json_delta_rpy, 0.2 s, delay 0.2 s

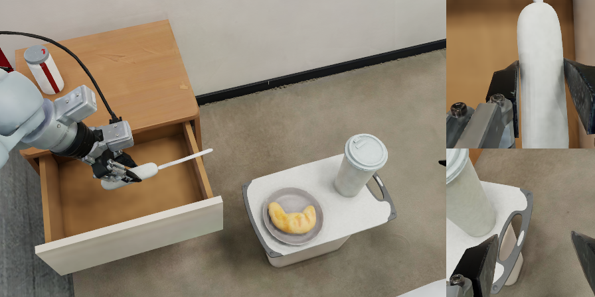R 357 -521 394, 67 32 -67, 31 -94 -13, 53. L 532 101 410, -4 -47 -88, -100 5 2, 30. Camera 92 77 1134, 51 -18 -84, -34 -94 0

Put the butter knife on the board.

{"right": {"position": {"x": 2.0, "y": 5.3, "z": -17.4}, "rotation": {"roll": 0.8, "pitch": 0.0, "yaw": -2.5}, "grip": 0.48}, "left": {"position": {"x": -2.1, "y": -29.6, "z": 0.1}, "rotation": {"roll": 0.2, "pitch": -0.4, "yaw": 0.3}, "grip": 0.17}}
